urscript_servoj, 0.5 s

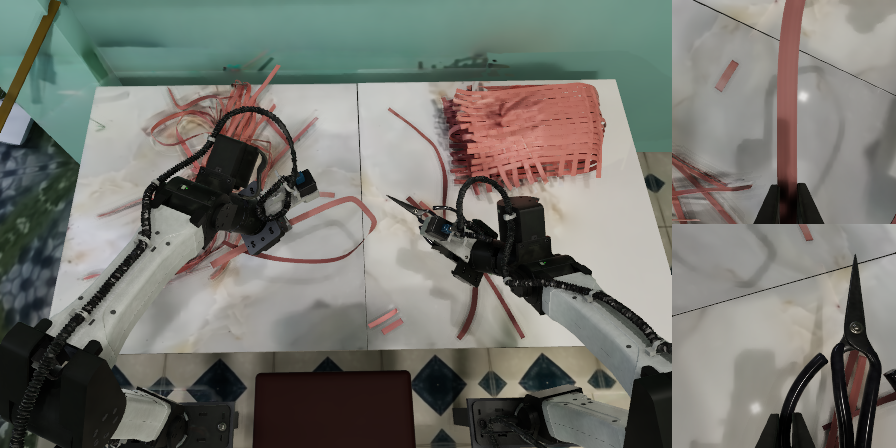R joints 12 80 36 -11 -28 -47, 300 -166 77, 41 57 -72, 89 -42 17, 8. L joints -23 93 72 -47 20 37, 321 112 142, 19 -46 -87, -90 -43 3, 11. Camera 29 28 888, 36 -1 -93, -1 -100 0
servoj([0.2007, 1.4022, 0.6350, -0.1833, -0.4961, -0.8265]) # right
rq_move(233) # right
servoj([-0.3968, 1.6268, 1.2615, -0.8176, 0.3574, 0.6475]) # left
rq_move(226) # left

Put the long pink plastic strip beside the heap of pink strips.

servoj([0.3646, 1.5047, 0.7819, -0.1343, -0.3825, -0.6410]) # right
rq_move(255) # right
servoj([-0.3883, 1.4662, 0.9087, -0.6298, 0.3583, 0.6988]) # left
rq_move(243) # left
